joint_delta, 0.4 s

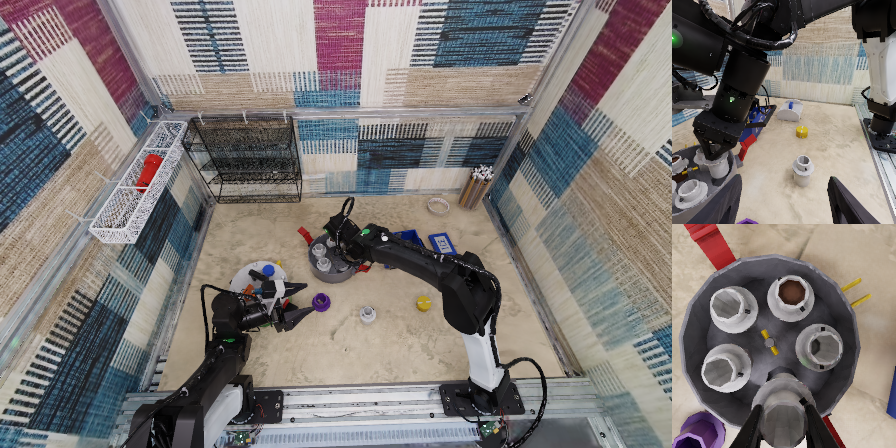R joints 46 120 101 -44 13 21, 386 34 105, 45 16 -88, 36 -93 1, 30. L joints -3 54 8 47 69 0, 207 136 196, 31 -95 0, -95 -31 0, 63. Camera -113 60 882, 63 -1 -78, -3 -100 -1

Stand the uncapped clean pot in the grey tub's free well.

R501504495508499499484 L500500500498500500501
